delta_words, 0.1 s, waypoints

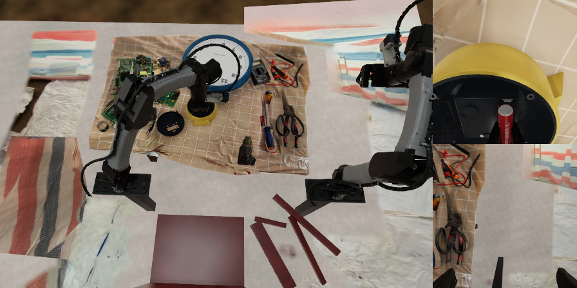R 484 697 517, 1 88 47, 100 0 -2, 93. L -75 957 572, 0 100 0, 7 0 -100, 11. Camera 1000, -1 92 40, 100 1 0

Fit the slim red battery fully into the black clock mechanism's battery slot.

R right 0 L down 2 near 1 cw 1 close 11
